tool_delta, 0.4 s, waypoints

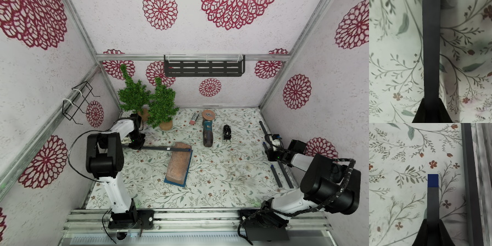R 511 757 391, -4 77 64, 100 1 5, 14. L -278 752 417, -4 100 -1, 19 2 98, 14. Camera 795, 0 77 63, 100 0 0

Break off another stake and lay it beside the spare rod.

R489506516497501502486 L506510501496502503486
